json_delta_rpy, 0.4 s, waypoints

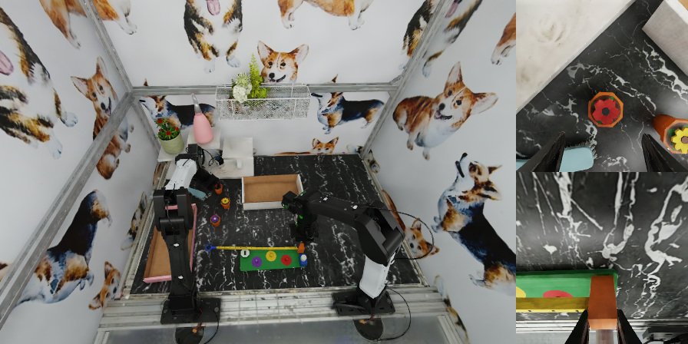R 204 -109 54, -29 1 -96, -1 -100 0, 24. L 506 268 89, 28 -29 -92, -71 -71 1, 69. Camera -121 78 895, 65 -3 -76, -4 -100 0

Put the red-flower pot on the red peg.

{"right": {"position": {"x": 3.8, "y": -2.7, "z": -11.0}, "rotation": {"roll": -1.2, "pitch": -0.7, "yaw": 0.2}, "grip": 0.00}, "left": {"position": {"x": 4.3, "y": -3.2, "z": -3.6}, "rotation": {"roll": -0.5, "pitch": -0.7, "yaw": -0.5}, "grip": 0.76}}
